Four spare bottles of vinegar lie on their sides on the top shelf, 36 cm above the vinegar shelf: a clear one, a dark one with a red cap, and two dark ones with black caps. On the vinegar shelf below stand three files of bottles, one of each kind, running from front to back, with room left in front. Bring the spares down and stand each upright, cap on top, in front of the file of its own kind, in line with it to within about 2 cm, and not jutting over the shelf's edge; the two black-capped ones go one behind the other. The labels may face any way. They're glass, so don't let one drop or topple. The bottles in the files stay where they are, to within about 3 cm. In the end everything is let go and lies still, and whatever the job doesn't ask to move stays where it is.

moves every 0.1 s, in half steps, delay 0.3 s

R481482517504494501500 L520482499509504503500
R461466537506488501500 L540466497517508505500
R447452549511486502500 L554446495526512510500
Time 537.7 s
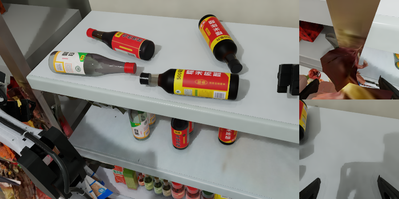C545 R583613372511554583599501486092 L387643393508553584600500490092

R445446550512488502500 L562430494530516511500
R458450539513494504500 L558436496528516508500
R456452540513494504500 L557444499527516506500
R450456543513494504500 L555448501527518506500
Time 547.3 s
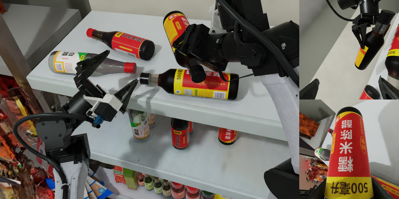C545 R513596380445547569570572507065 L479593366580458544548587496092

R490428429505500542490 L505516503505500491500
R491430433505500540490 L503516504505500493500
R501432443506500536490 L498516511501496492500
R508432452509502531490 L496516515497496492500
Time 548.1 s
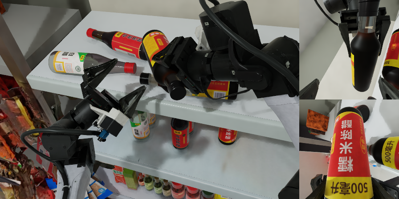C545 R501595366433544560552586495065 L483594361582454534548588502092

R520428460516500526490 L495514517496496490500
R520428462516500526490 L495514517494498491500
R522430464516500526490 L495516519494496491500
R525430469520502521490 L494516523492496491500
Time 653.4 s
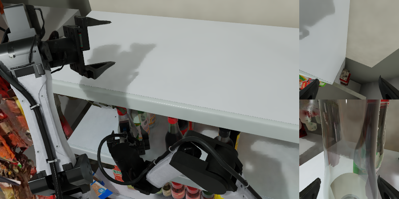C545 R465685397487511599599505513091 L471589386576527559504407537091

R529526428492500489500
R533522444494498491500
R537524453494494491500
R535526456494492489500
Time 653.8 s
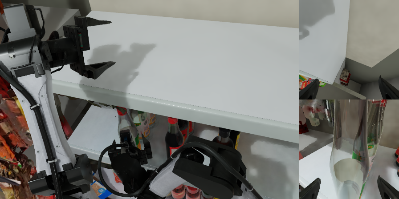C545 R466685386485512598599503514091 L471589386576527559504407537091

R526526463494492489500
R519530466496492488500
R517534467496492487500
R517538467493492485500
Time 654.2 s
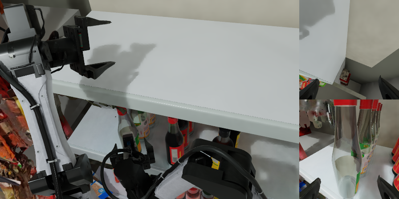C545 R469682381484511598599505516091 L471589386576527559504407537091

R517534467495494485500
R517534469495494485500
R517538469495494483500
R518538473495494483500
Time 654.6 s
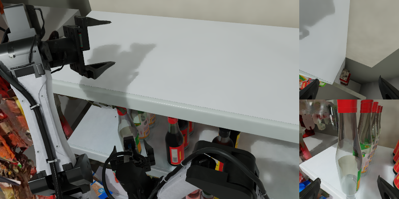C545 R468680378481510598598507518091 L471589386576527559504407537091

R519538479495494483500
R519540483495496483500
R520542485495496483500
R520542487495496483500
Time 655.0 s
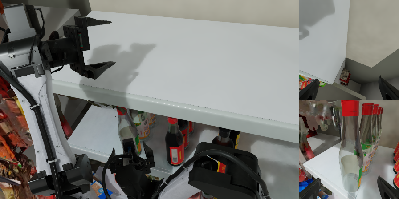C545 R468680376480510597598507520091 L471589386576527559504407537091

R520542487495496483500
R518542487495496483500
R518542487495496483500
R518542487495496481500
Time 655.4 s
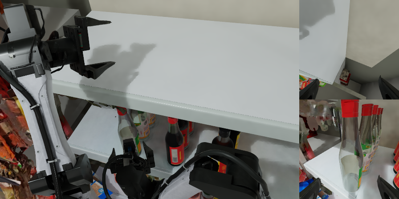C545 R468679376480509597598507520091 L471589386576527559504407537091

R518544485495496481500
R518542487495496481500
R518542487495496481500
R518542487495496481500
R518542487495496481500
R518544487495496481500
R514536488495496485500
R507524491496496490500
R505518493497498492500
R505518493497498492500
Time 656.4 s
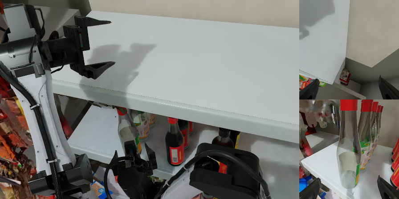C545 R470682375480511597598503520091 L471589386576527559504407537091

R505516493497498494500
R505514493497498494500
R505514495497498494500
R505514495
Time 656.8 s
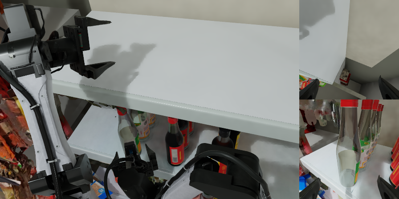C545 R470683375480512597598502520091 L471589386576527559504407537091

R505514495
R505514495
R503514495
R503514495
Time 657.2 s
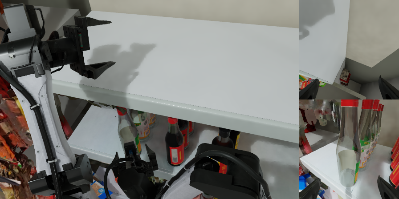C545 R470683375480512597598502520091 L471589386576527559504407537091

R503512495
R503512495
R503512495
R503512495
R503512495
R501510496
R500504498
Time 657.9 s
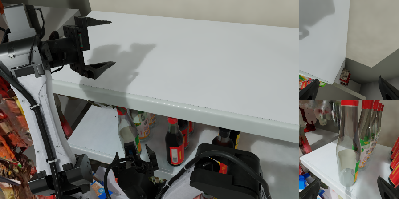C545 R470684375480513597598500520091 L471589385576527559504407537091

hold
hold
hold
hold
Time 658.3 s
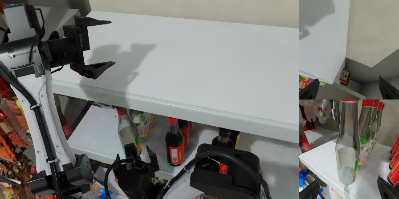C545 R471684374480514597598499521091 L471589385576527559504407537091

done
